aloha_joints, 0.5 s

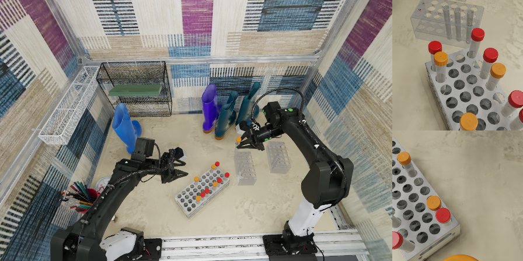R joints 7 102 97 -76 -52 -80, 336 -128 234, -2 79 -61, 100 2 -1, 15. L joints -16 67 53 -38 49 44, 243 107 216, 18 -83 -52, -98 -22 1, 42. Camera -107 58 887, 63 -1 -78, -3 -100 -1
[-0.277, 1.177, 0.934, -0.664, 0.852, 0.769, 0.45, 0.117, 1.786, 1.687, -1.322, -0.916, -1.402, 0.16]

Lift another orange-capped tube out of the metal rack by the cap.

[-0.258, 1.137, 0.749, -0.526, 0.876, 0.798, 0.46, -0.114, 1.777, 1.564, -1.453, -0.963, -1.718, 0.10]
